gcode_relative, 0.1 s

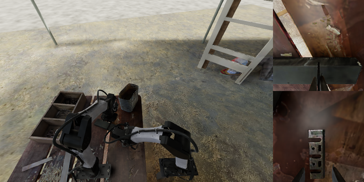R 164 48 24, 24 3 -97, 20 -98 2, 37. L 299 185 64, 1 1 -100, -37 -93 -1, 3. Camera -91 14 849, 66 -3 -75, -3 -100 1

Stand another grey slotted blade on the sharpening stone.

T1 G91 G1 X-0.2 Y-0.4 Z-1.9 A0.0 B0.0 C0.0 S38.4
T2 G91 G1 X0.1 Y0.0 Z-1.3 A0.0 B0.2 C-0.1 S0.0
